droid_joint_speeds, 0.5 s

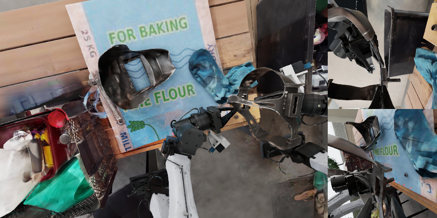R joints 18 80 54 -21 -46 53, 297 -86 185, 23 83 -51, -15 -49 -86, 29. L joints -29 103 36 64 56 93, 283 -5 170, 9 -100 -3, 2 3 -100, 3. Camera 432 235 623, -19 -6 -98, -23 -97 10

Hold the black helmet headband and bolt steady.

[0.03, 0.03, 0.02, 0.04, 0.04, 0.03, 0.68, 0.00, 0.00, 0.00, 0.00, 0.00, 0.00, 1.00]
